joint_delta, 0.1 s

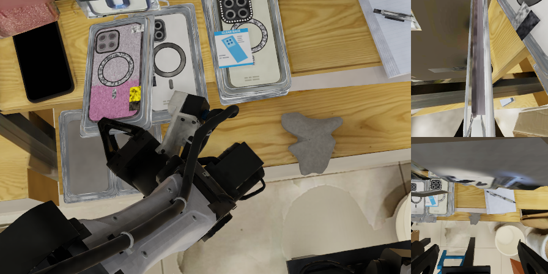R joints -14 77 98 -84 -5 -12, 272 -282 311, 47 -2 -88, -1 -100 2, 92. L joints -58 108 47 -38 -72 -13, 271 100 68, 79 54 -30, -20 -24 -95, 14. Camera 94 -3 698, 22 -4 -97, -17 -99 0

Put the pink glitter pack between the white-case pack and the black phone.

L527540499558488602512
